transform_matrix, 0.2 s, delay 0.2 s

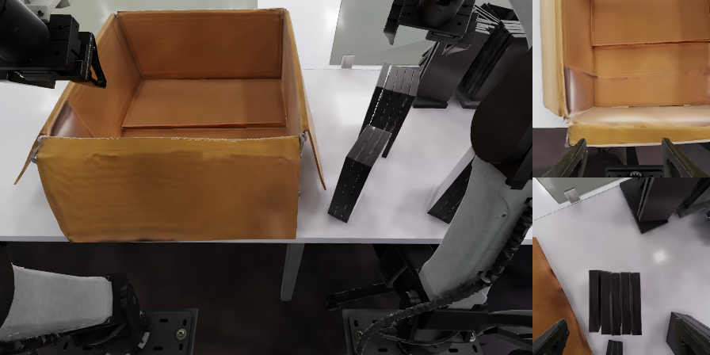R 445 -274 265, 46 -19 -87, -39 -92 0, 93. L 263 273 307, 45 0 -89, 0 -100 0, 68. Camera -91 9 555, 61 0 -79, 0 -100 0
right matrix: 0.798 -0.389 0.460 0.445 -0.339 -0.921 -0.193 -0.274 0.498 -0.002 -0.867 0.265; gripper: 0.093
left matrix: 0.891 0.003 0.454 0.263 0.003 -1.000 0.001 0.273 0.454 0.001 -0.891 0.307; gripper: 0.068

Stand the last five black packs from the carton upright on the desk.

right matrix: 0.802 -0.389 0.453 0.446 -0.338 -0.921 -0.192 -0.273 0.492 0.001 -0.871 0.262
left matrix: 0.891 0.003 0.454 0.263 0.003 -1.000 0.000 0.273 0.454 0.001 -0.891 0.307
